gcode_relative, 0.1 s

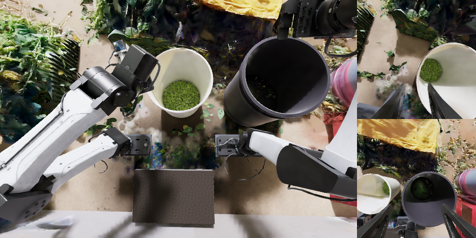R 272 -273 496, 44 0 -90, 0 -100 0, 95. L 214 143 336, 49 9 -87, 27 -96 5, 46. Camera 1 -15 864, 15 5 -99, 1 -100 -5

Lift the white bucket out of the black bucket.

T2 G91 G1 X-1.7 Y-3.1 Z-4.7 A-0.1 B-0.3 C0.4 S45.6
